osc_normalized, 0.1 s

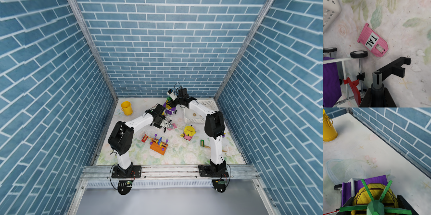R 530 -9 170, 52 62 -59, 76 -65 0, 60. L 339 50 102, 29 -36 -89, -79 43 -43, 16. Camera -138 74 864, 65 -1 -76, -1 -100 1

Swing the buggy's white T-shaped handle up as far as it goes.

[0.000, 0.000, 0.000, 0.000, 0.000, 0.000, -0.05, 0.000, 0.000, 0.000, 0.000, 0.000, 0.000, 1.00]
